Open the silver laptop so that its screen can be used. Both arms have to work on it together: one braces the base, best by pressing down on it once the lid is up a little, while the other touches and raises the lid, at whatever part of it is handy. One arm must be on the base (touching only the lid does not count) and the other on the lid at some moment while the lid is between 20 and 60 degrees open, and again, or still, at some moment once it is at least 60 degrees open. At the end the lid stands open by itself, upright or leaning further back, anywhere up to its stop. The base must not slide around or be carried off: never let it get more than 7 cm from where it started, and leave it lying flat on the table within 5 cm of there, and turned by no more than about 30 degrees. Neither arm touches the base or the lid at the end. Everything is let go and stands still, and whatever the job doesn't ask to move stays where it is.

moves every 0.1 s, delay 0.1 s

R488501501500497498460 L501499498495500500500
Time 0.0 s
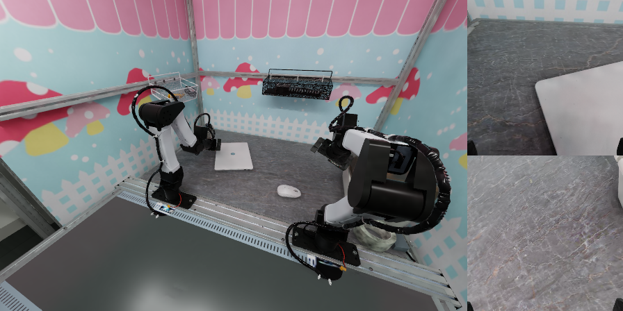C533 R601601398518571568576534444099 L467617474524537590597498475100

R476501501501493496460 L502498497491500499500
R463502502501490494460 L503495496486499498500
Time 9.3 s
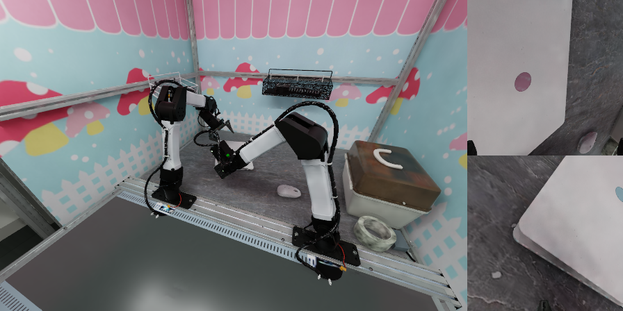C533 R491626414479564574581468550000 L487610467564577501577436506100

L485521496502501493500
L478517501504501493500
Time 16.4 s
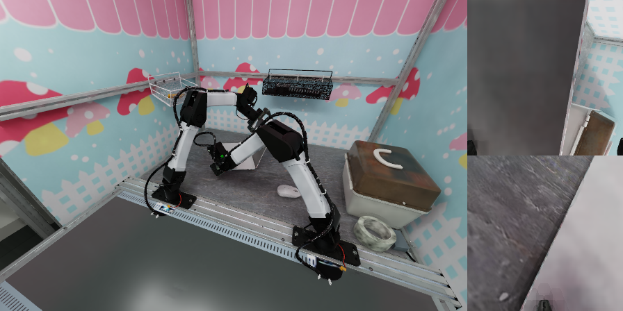C533 R483635431478561576581469549000 L545590469577563511562423515100

R511466485496500497540 L476493508503497500500
R511463484497500499540 L469490507503498500500
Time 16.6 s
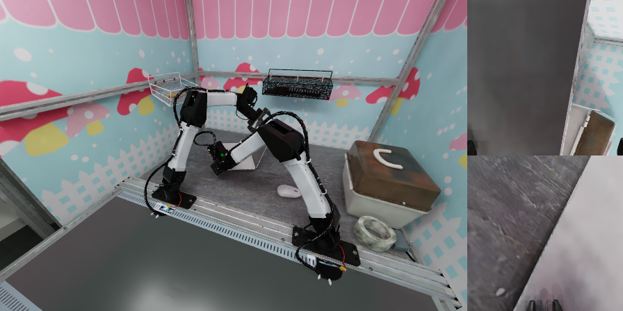C533 R485633430480563575580467550039 L544592469576564510562423516100

R513466478498499501540 L463476506505498499500
R516470475499500501540 L464464504506499498500
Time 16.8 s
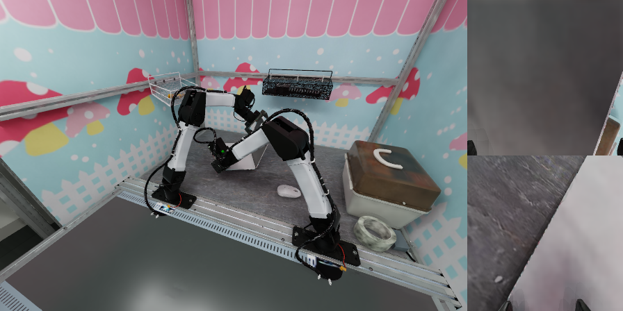C533 R486630428480565574580467551064 L538592470575565511563424517100

R517473474500500502536 L467463500506500498500
R513472479501500503519 L471471497504501499500
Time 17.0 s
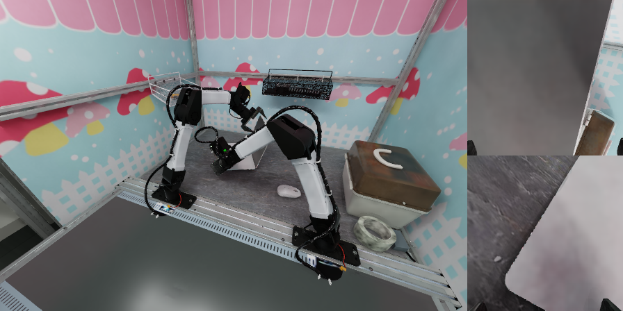C533 R490628423480566572579467552095 L533584471577562513560422515100

R508474486502501503509 L479484497
R507475489502501504500 L483489497
